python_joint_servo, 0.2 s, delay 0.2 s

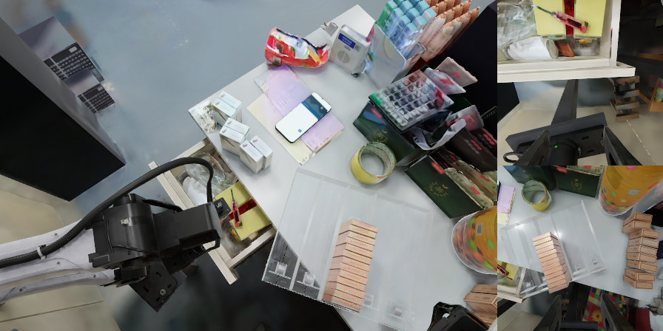R joints -12 77 99 -85 -7 -11, 274 -243 768, 48 3 -88, 2 -100 -2, 36. L joints -35 52 43 -75 -3 -18, 115 136 563, 11 -2 -99, -28 -96 -1, 50. Camera 150 -1 1218, 25 20 -95, 64 -77 0
right.servo_j([-0.209, 1.347, 1.734, -1.479, -0.116, -0.188])
right.gripper.move(0.036)
left.servo_j([-0.606, 0.916, 0.754, -1.309, -0.045, -0.312])
left.gripper.move(0.050)

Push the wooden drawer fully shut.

right.servo_j([-0.211, 1.347, 1.729, -1.479, -0.118, -0.190])
left.servo_j([-0.605, 0.919, 0.697, -1.260, -0.041, -0.311])
